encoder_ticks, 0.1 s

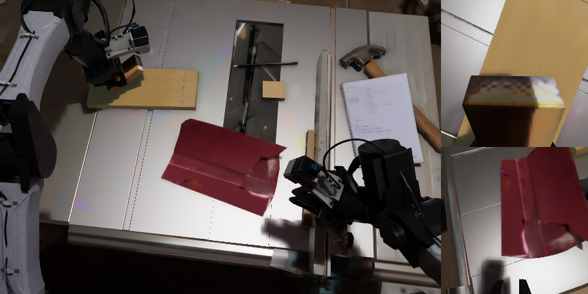R joints 19 59 32 -26 -32 -35, 218 -142 126, 31 67 -68, 90 -43 -1, 13. L joints -4 146 137 -73 19 65, 517 213 62, 10 -34 -94, -95 -32 2, 41. Camera -1 -2 849, 40 -1 -92, -1 -100 0
2263,2725,2416,1751,1682,1652,13,1997,3715,3603,1222,2269,2789,41

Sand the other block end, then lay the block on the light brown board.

2263,2725,2416,1751,1682,1652,12,1996,3704,3581,1234,2270,2788,40
